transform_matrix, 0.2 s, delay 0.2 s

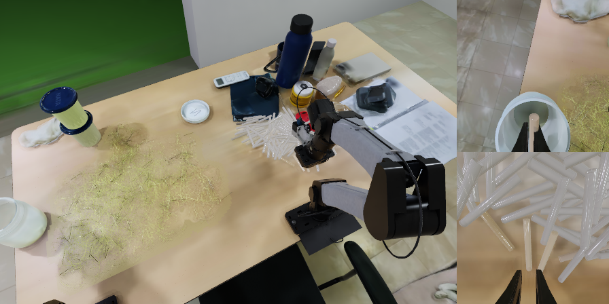R 147 -393 39, 13 0 -99, -6 -100 -1, 17. L 328 457 169, 55 13 -82, 24 -97 0, 7. Camera -107 -8 742, 48 -21 -85, -42 -91 -1
right matrix: 0.990 -0.059 0.128 0.147 -0.059 -0.998 -0.001 -0.393 0.128 -0.007 -0.992 0.039; gripper: 0.017
left matrix: 0.801 0.235 0.550 0.328 0.196 -0.972 0.130 0.457 0.565 0.003 -0.825 0.169; gripper: 0.007

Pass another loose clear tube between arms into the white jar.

right matrix: 0.992 0.004 0.126 0.141 0.003 -1.000 0.004 -0.391 0.126 -0.004 -0.992 0.023; gripper: 0.016
left matrix: 0.803 0.236 0.547 0.327 0.199 -0.972 0.126 0.456 0.562 0.007 -0.827 0.154; gripper: 0.001
